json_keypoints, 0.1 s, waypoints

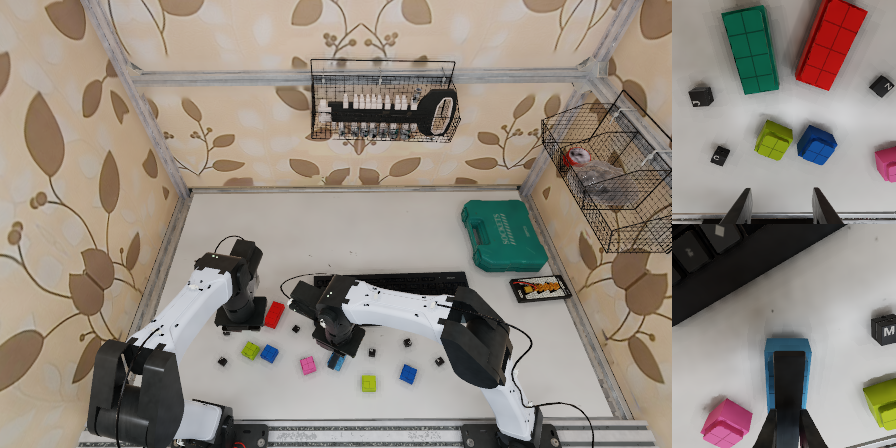R 187 55 56, -1 0 -100, -45 -90 1, 13. L 218 262 103, -2 0 -100, -1 -100 0, 36. Camera -123 52 905, 63 1 -78, 0 -100 -1
{"right": {"points": [188.3, 55.0, 175.7, 194.1, 69.8, 55.6, 179.2, 39.9, 55.9]}, "left": {"points": [220.3, 261.8, 223.4, 218.1, 234.1, 103.3, 218.4, 290.5, 103.5]}}

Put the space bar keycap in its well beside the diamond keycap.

{"right": {"points": [189.7, 53.7, 179.8, 193.1, 62.3, 59.7, 186.2, 43.5, 59.8]}, "left": {"points": [219.3, 261.9, 223.9, 218.2, 234.4, 103.9, 218.3, 290.2, 104.0]}}
